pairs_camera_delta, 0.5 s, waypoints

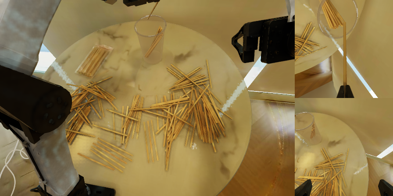R 226 -124 349, -10 -35 93, 98 -18 4, 94. L 19 -245 418, 46 -1 89, 3 -100 -3, 4. Camera 551, -8 -46 -88

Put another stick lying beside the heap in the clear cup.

R: position x=+0 y=+0 z=+0 rotation rx=+0.1 ry=+0.0 rz=-0.1 grip=+1 | L: position x=-1 y=+6 z=+117 rotation rx=-14.6 ry=+0.0 rz=-3.7 grip=-3
